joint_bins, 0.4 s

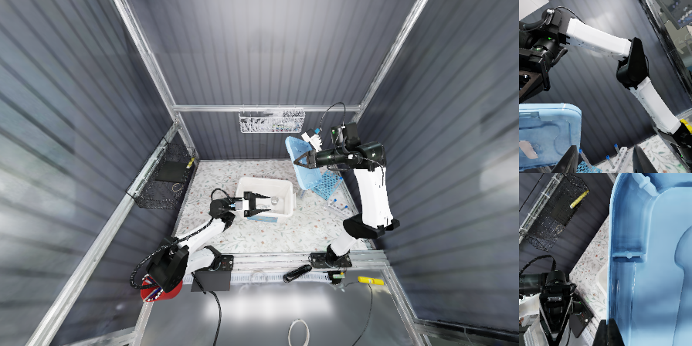R joints 21 98 143 -88 -38 12, 285 -89 472, 33 78 -53, 56 -61 -56, 1. L joints -33 68 32 74 62 -4, 149 33 379, -17 -94 30, -87 0 -50, 42. Camera -121 68 902, 63 -1 -77, -2 -100 0

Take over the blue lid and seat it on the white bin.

139 106 110 163 115 173 0 128 128 128 128 128 128 115
